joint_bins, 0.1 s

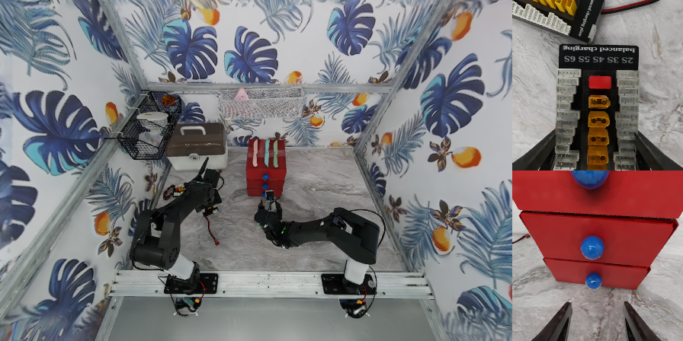R joints 63 106 48 26 54 26, 314 2 96, 95 6 -31, 7 -100 2, 50. L joints -11 89 55 -40 -16 -37, 322 287 69, 33 23 -92, 48 -88 -5, 70. Camera -127 56 862, 63 0 -77, 0 -100 0

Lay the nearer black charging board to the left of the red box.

128 128 128 128 128 128 137 126 133 133 129 130 134 81
